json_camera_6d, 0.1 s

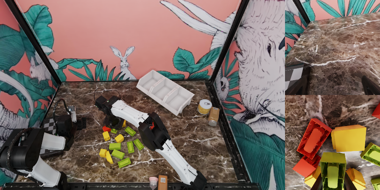R -159 191 938, -7 61 79, 96 25 -11, 31. L -403 135 968, -19 -38 91, 98 1 21, 91. Camera 882, -3 -65 -76
{"right": {"position": [-0.159, 0.191, 0.938], "rotation": [0.267, -0.752, 0.603, 0.961, 0.251, -0.112], "gripper": 0.031}, "left": {"position": [-0.403, 0.135, 0.968], "rotation": [0.085, -0.926, -0.368, 0.978, 0.007, 0.210], "gripper": 0.091}}

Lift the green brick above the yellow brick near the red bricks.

{"right": {"position": [-0.159, 0.168, 0.896], "rotation": [0.132, -0.781, 0.611, 0.988, 0.156, -0.015], "gripper": 0.000}, "left": {"position": [-0.403, 0.135, 0.968], "rotation": [0.085, -0.926, -0.368, 0.978, 0.007, 0.210], "gripper": 0.091}}
